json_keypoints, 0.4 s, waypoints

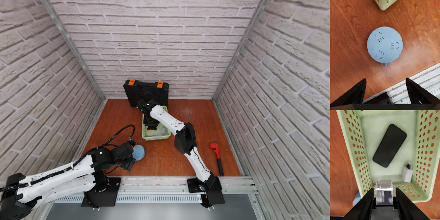R 358 29 129, 19 3 -98, 3 -100 -2, 43. L 125 165 84, 25 -14 -96, -47 -88 0, 80. Camera -48 -61 800, 63 0 -78, 0 -100 1
{"right": {"points": [335.0, 25.9, 247.2, 357.5, 60.8, 130.2, 359.1, -2.4, 128.8]}, "left": {"points": [94.9, 181.0, 199.1, 101.2, 120.3, 84.2, 148.7, 208.7, 83.9]}}

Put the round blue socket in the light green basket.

{"right": {"points": [337.9, 27.9, 234.5, 359.9, 37.4, 116.5, 360.4, 17.4, 116.7]}, "left": {"points": [95.0, 181.0, 199.2, 101.5, 120.5, 84.4, 148.6, 208.3, 84.1]}}
